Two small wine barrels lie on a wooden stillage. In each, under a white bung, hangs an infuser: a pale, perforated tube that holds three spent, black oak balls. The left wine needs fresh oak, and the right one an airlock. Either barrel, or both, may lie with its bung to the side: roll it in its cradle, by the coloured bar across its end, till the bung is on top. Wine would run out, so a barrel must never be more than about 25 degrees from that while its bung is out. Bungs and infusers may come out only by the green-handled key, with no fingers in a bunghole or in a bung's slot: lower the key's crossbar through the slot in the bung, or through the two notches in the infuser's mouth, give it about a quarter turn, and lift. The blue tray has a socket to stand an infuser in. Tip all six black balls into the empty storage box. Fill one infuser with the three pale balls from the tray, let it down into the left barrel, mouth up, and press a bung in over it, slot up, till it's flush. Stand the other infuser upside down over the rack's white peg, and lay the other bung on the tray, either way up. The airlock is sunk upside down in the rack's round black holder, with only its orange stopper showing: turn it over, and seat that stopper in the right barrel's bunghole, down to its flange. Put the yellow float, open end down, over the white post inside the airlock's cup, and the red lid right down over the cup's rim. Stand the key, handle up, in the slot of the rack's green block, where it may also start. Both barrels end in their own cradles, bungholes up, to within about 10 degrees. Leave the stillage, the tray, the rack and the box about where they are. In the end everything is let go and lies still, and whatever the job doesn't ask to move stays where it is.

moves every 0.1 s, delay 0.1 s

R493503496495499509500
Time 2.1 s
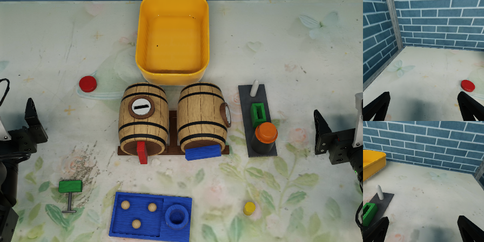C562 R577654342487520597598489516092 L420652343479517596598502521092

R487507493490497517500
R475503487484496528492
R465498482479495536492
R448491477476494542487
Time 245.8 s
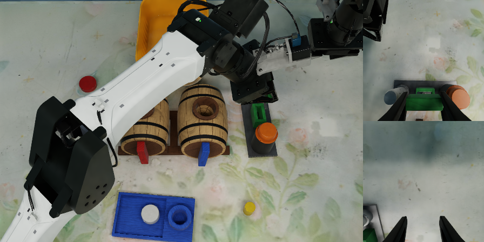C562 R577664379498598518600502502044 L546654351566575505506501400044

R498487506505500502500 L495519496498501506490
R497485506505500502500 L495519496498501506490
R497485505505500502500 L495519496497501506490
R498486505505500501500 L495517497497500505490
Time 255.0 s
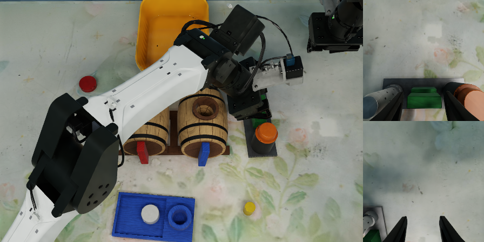C562 R576661380496597523600503502044 L545666350563577502504499400056

L500502501
L499505500
L498509499
L498510499
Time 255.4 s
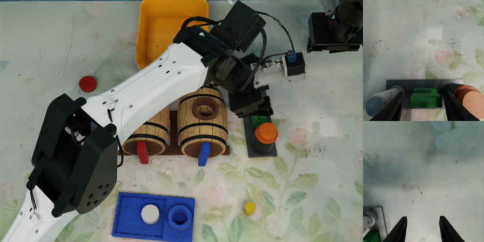C562 R576661380496597523600503502044 L546664351564577503504500400056

L498505501500500500500
L498499503502501499500
R497498497500498500500 L491490503
R494497494500497499500 L484482501
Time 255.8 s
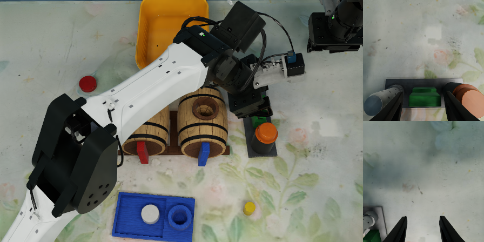C562 R576661380496597523600503502044 L546664351563577503504500400056

R486494481498494499500 L480473498501501498500
R478491467496492498500 L477461498500501497500
R466480447494488498500 L479447497500501492500
R460466436494486497500 L482443492498502489500
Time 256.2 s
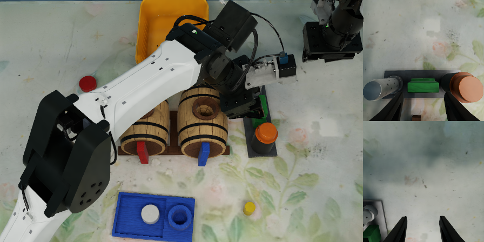C562 R571664373496599516600503508044 L540661351562578502504499400056

R458461426493485497505 L477438484495504487500
R459465420491485496505 L473434478492504486500
R463480421489485495500 L461429472488503486500
R466492424488485494500 L452425467485502487500
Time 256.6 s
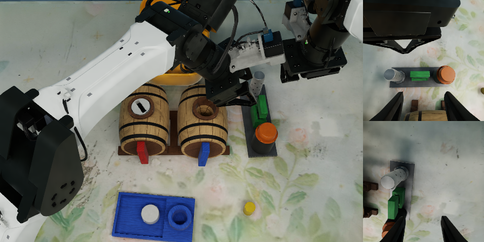C562 R556653355495599512597502523048 L534648348569572497503493400056

R474504438490487494500 L450431466484501489500
R482510450492490495500 L453440466484501491500
R493507467495494496500 L462459468486500495500
R500502480498498497500 L470473471487500498500
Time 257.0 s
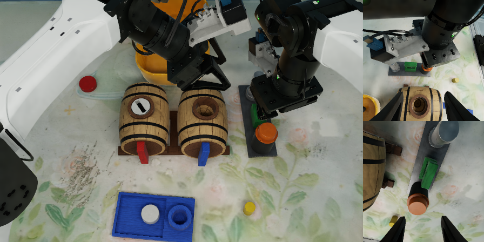C562 R545655338498600500593502538048 L519628343576565491505481402056

R503496489 L482484477490501498500
R504495492 L489488483494502498500
R504494492 L494489488497502497500
R504494492 L495488490498501497500
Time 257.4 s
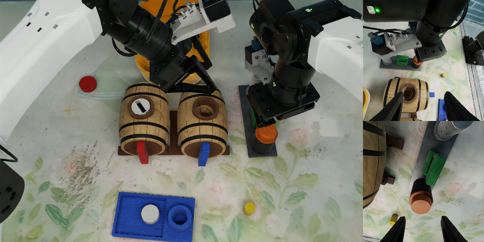C562 R545656336499600499592501539048 L514625339575565486506473404056

R504495492 L496488492499501497500
R503494492 L496488493500501497500
R503495493 L497489494500501497500
R502497495 L497491496
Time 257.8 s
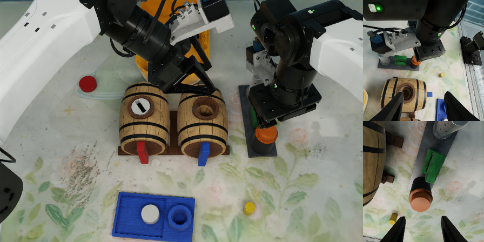C562 R545655335499600500592500538048 L514624338576564485505472404056

R502500496 L499495498
R501502498
R501501498 L500503500
R501501498 L500503501
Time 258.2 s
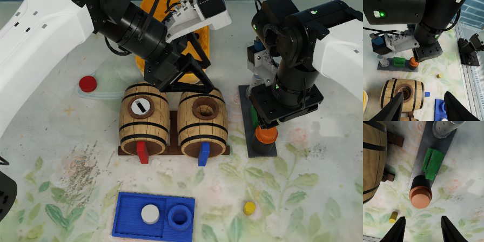C562 R545655334500600501592500538048 L513621337577562485503472404056

R500501499 L500503501
R500501499
hold
hold
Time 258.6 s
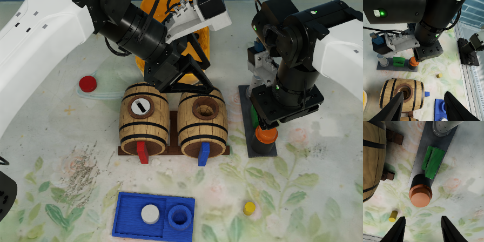C562 R545655334500600500592500538048 L513622337577562484503472404056

hold
R499504502
R498506503
R496513503
R495519504
R495522504
R495522506
R495520507
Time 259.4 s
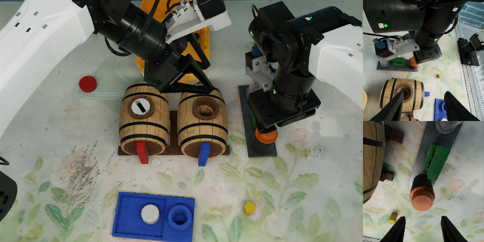C562 R545658333500600499592500539048 L513622337577562484503472404056

R496518507
R497517506
R498517505
R498516504
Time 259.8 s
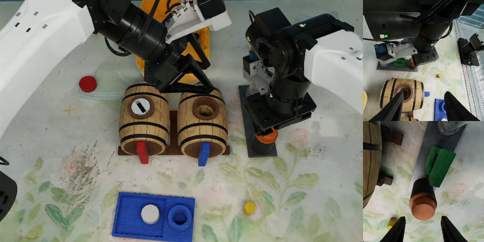C562 R544661334500600500592500539048 L513622337577562484503472404056

R498514504
R498511504
R498509504
R498509504
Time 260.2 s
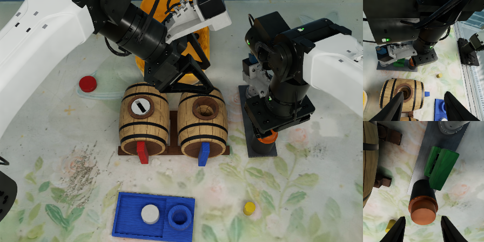C562 R544663334500600500592500538048 L513622337577562484503472404056

R499509503
R499509503
R499508502
R499504502
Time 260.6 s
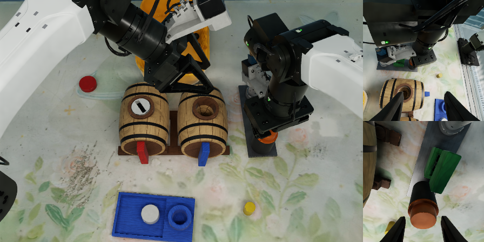C562 R544665334500600499592500538048 L513622337577562485503472404056

hold
hold
hold
R500499500500500500460
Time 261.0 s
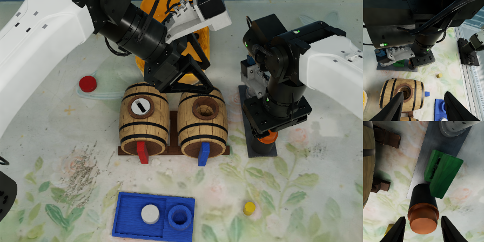C562 R544665335500600500592500538048 L513622337577562485503472404056

R500499500500500500460
R500499500500500500467
R500499500500500501467
R500500500500500501467
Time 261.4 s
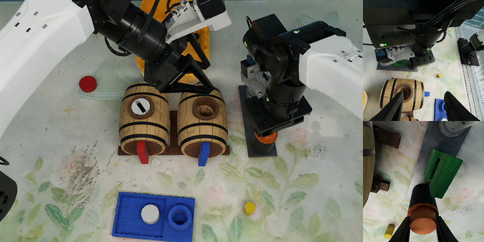C562 R544665335500600500592500538034 L513622337577562485503472404056

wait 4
R500498500
R500496500
R499491500
R499486501
R499480502
R499476502
R499474501
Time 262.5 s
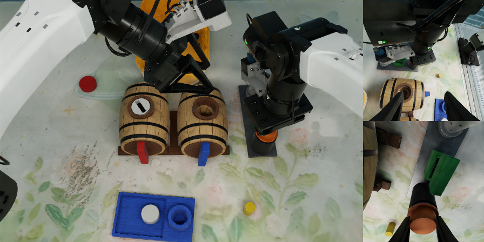C562 R544663335501600500592500538034 L513622337577562484504472404056

R500474501
R500474501
R500474501
R499476500
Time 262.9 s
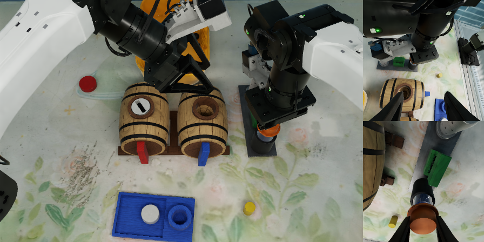C562 R544658335501600499592500538034 L513622337577562484504472404056

R499477500
R496477505503499503490 L501497498490494500500
R492476510505498505490 L502494496481488500500
R484473517512496512490 L503488495466480500500
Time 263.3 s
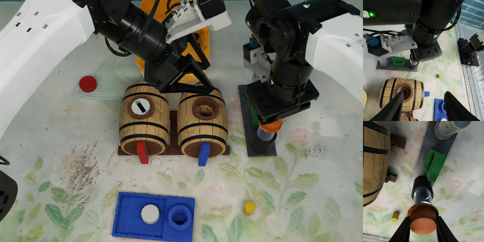C562 R544653335501600499592500539034 L513622337577562484506469405056

R477470522519494518490 L504483493454474499500
R473458522528490526490 L503477491444470500500
R472443519536487533490 L502474489437467501500
R476429510543484536490 L502472489433467502500
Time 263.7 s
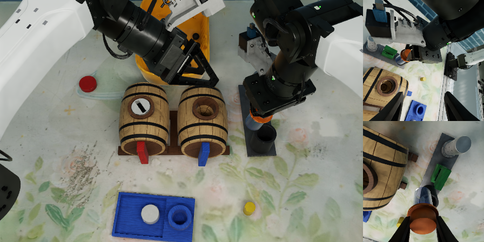C562 R539649338486598512590507544034 L513620336579558480529437428056

R479421503548481537490 L502472487431468503500
R481418495552478535490 L503472488429470504500
R481415492555476532490 L503472488428471505500
R482414489559475528490 L502472488428473507496
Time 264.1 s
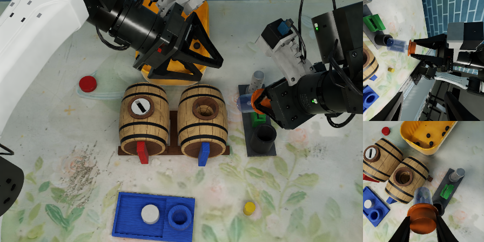C562 R537633334454578543579514560034 L513614335584548474547413490056

R483412485563474525490 L500473487429475508500
R486417479564474521490 L501475491438479506500
R489420474565475517490 L502478493445482505500
R491435475557479512490 L506483493460487503500
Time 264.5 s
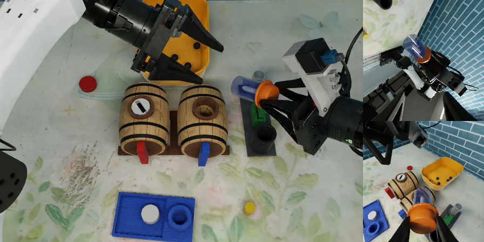C562 R535619327430538560563496577034 L513608333587539469549430552053

R493448476549482508490 L511488492472492502500
R495465482535487504490 L512492487482497500500
R497478487524491502490 L512489482490500499500
R498481491516495502490 L510487481494501498500
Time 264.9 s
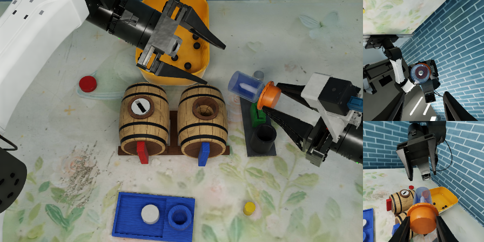C562 R533612321418512556551471581034 L515611333588535467547453575053

R500483493512497502490 L507481482498502497500
R500481495511498502490 L503477486500501496500
R501481496510498502490 L501476488501501495500
R501482497509499501490 L500477488501501495500
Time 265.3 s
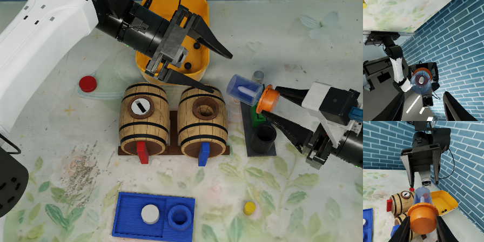C562 R533612321417510555550468581034 L517612332587535466547455576053

R501483497509499501490 L500478488501501496500
R500483497508499501490 L500479488501501496500
R500483497508499501490 L501481489501501496500
R500484497507499502490 L501488492500501497500
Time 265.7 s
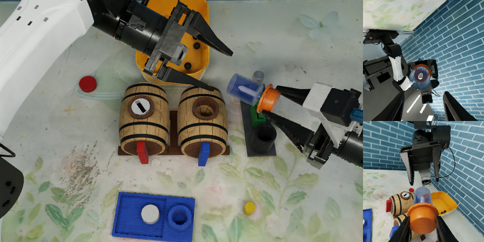C562 R533611320417509555550467580034 L517608330588534467546453575053

R500487498506500501490 L501496496
R500491499504500501490 L501502501
R500496500 L500505502
R500498501 L500504502
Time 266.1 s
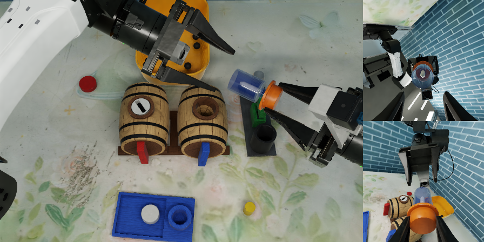C562 R533608320417505555550463579034 L517605328589531466546452575053

L500504502
L500504502
L500504502
L500504502
L501504502
L501504502
L501504502
L503504504
L506503506501499500500
L511505505
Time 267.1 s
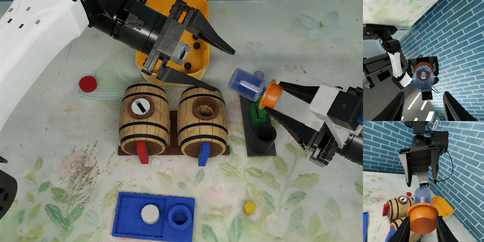C562 R533608320417504555550462578034 L517606328589531466546453575053

L516506503502498500500
L518509497
L518507494502499501500
L513497493504500500500
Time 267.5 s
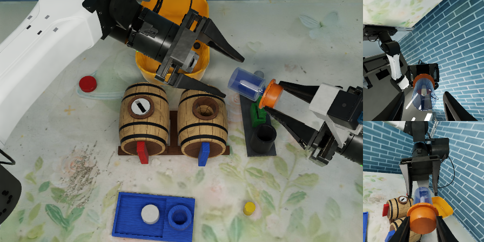C562 R533608320417504555550462578034 L522612328588531464547456577053

L508489494506500499500
L503487496506499499500
L500488497506499500500
L498488497505498500500
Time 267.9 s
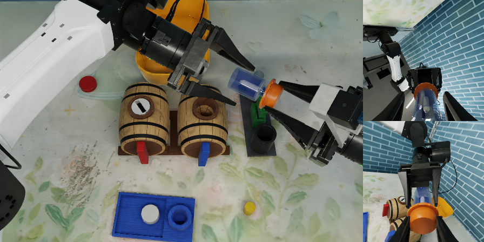C562 R533608320417504555550462578034 L525613327588531463548456576053

L498487497505499500500
L498487496505499500500
L498486497505499500500
L499486497505499499500
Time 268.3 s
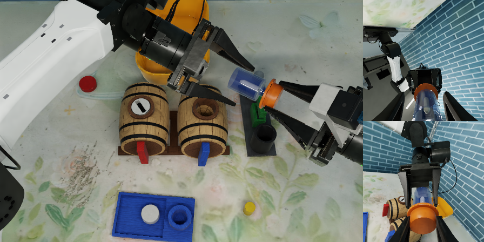C562 R533608320417504555550462578034 L525613327588532464547456576053

L499489497504499499500
L500494499
hold
L501505502499500501460
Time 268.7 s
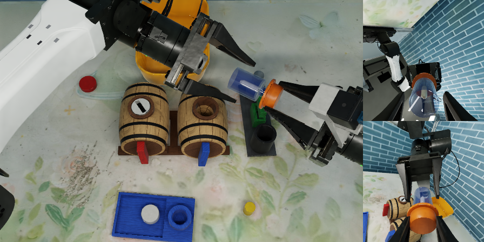C562 R533608320417504555550463578034 L524609326588532466546452574053

L501506502499500501460
L501505502499500501466
L501505502499500501469
L501505502499500501469
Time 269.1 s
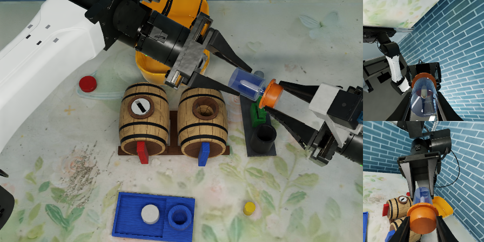C562 R533608320417504555550463578034 L524609326588532466546452574033

L501505502499500501469
L501505502
L501504501
L501504501
L501504501
L500503501
L500503501
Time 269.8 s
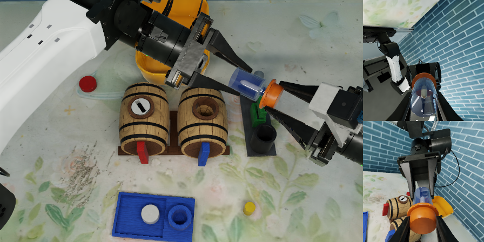C562 R533608320417505555550463578034 L524609326588532466546452575033

L500502501
L500502501
L500502501
hold
L500502501
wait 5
R500499500501500500518
R500499500501500500518
R500499500501500500516
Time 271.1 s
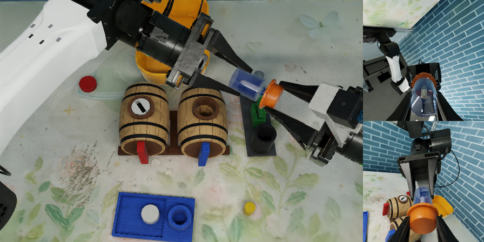C562 R533608320417505555550463578042 L524610327588533466547453575033

L500496497
R500503500 L499490495500502496490
R500503500 L499489495500502496490
R500503500 L498490494500502496490
R500503500 L496491492500503497490
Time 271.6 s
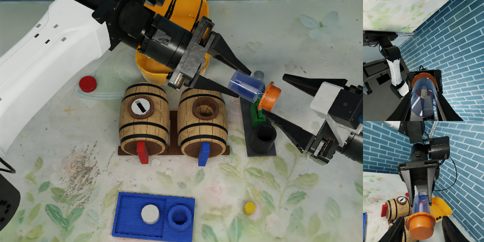C562 R533607320417503555550462578051 L525612327588535467547454576033

R501505494497497499500 L491493494501503498490
R502508487495494499500 L487494495503503500490
R510506484496495499500 L485498501512503502490
R518504483497498500500 L484503507521503504490
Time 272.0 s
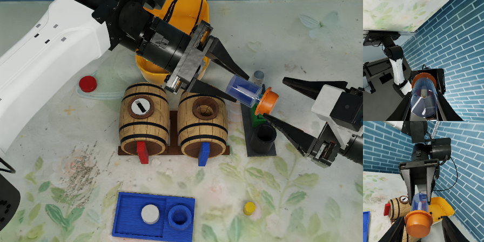C562 R534607318415504553548462579051 L523612325586536465550452572033

R519503488498501500500 L482515514534506509490
R516506492498502500500 L481525516543510514490
R508512497496501499500 L482528519552515518490
R504515499495500499500 L482532522557519521490
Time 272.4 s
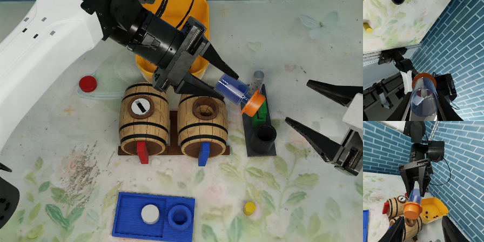C562 R540603315417501555550459576051 L519615328582551473557436552033

R501516499494499499500 L482535524558524524490
R500515500495499500500 L484534523558527526490
R500514500495500500500 L484529524557531529490
R501514501495500500500 L483527527556533530490
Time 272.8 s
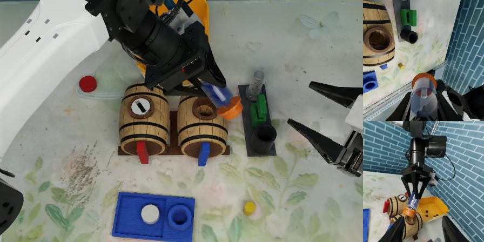C562 R540604315417502555550460577051 L515624332565575490576435500033

R501511500496500500500 L485523527553533531490
R501508501497500500500 L486521527549533531490
R500505500 L489517523542529528490
R500503500 L493510519535525524490
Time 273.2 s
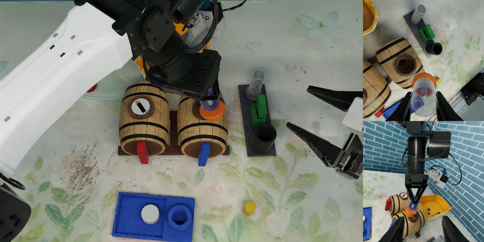C562 R541607315417504555550462578051 L513633336542590509580468449033

L496502515527518517490
L499496512520512510490
L498493511514506505490
L497490510511502502490
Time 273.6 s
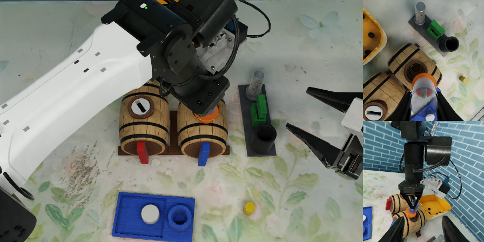C562 R541607315417504555549462578051 L513639337530593520569493428033

L497487510509500501490
L498486508508500500490
L498485507507499499490
L499485506507499499490
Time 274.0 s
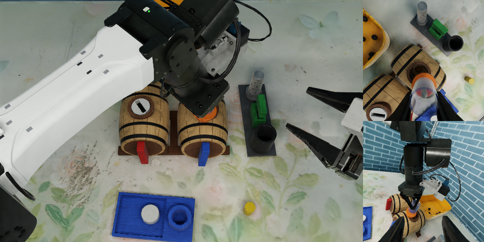C562 R541607315416504555549462578051 L512640338529593522568496427033

L499486505506499498490
L499488503504500498490
L500493502
L500500501
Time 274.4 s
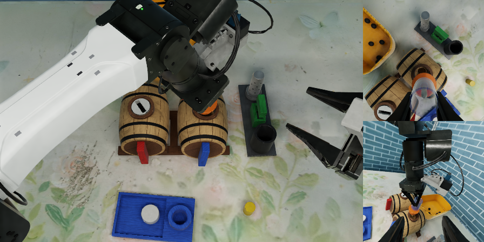C562 R541607315417504555549462578051 L512636339530591527569499427033

L500504501
L500504501
L500504501
L500503500
L500503500
L500503500
L500503500
L501503500
L501503500
L500503500
L500503500
L500503500
L500503500
L500503500
L500503500
L500503500
L500502500
hold
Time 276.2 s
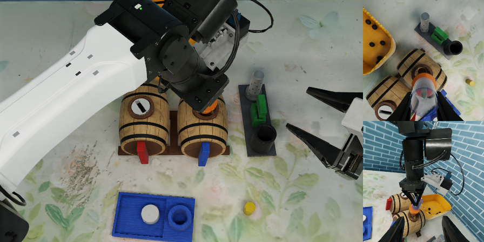C562 R541607315417504555550462578051 L512636339530591527568499427033

hold
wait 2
L496504498498499504490
L492508496497499508490
L496508500497499508490
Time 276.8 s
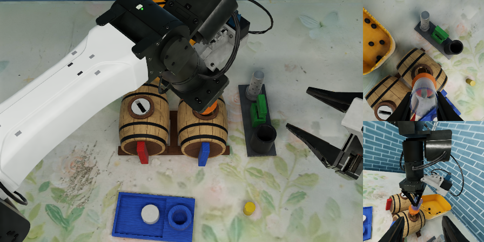C562 R541607315417504555550462578051 L512637339529592526568499427033

L501506505499500507490
L506501507501500503490
L508499506
L504499502
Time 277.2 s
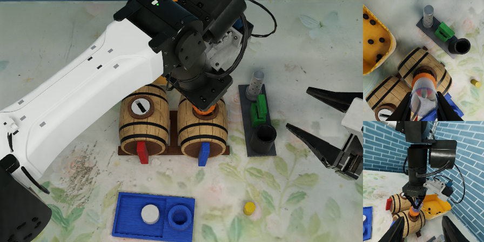C562 R541607315417504555550462578051 L513640341524594525569502427033

L502499501
L500500499
hold
hold
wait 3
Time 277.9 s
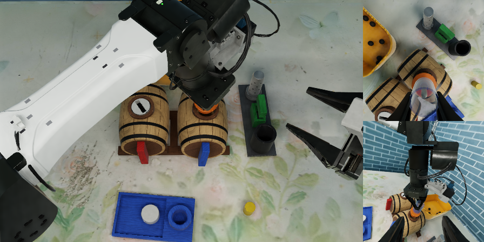C562 R541607315417504555550462578051 L514640342524594525569502427033

hold
hold
hold
hold
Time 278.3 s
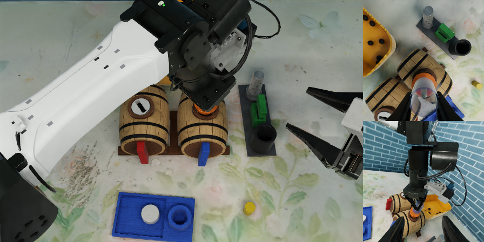C562 R541607315417504555550462578051 L514640342523594525569503427033

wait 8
L501499500501500499490
L502499501
L502500501
L502499502502501498490
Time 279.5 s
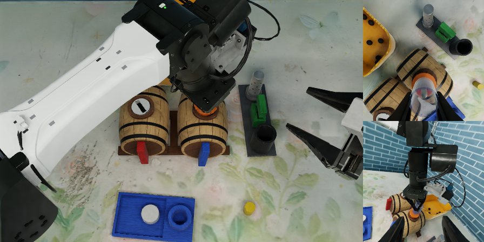C562 R541607315417504555550462578051 L514641342523594525569503427033

L502502501
L501504501
L500501501
L499502500501500499490
